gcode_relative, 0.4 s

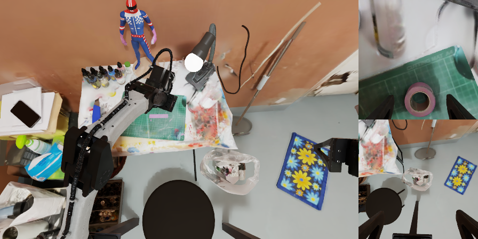R 277 -348 313, 47 3 -88, 3 -100 -1, 94. L 543 90 35, 42 -17 -89, -37 -93 0, 68. Camera 156 14 712, 41 2 -91, 5 -100 0

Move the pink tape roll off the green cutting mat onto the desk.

T2 G91 G1 X-0.2 Y0.1 Z-10.2 A0.0 B0.0 C0.0 S69.1
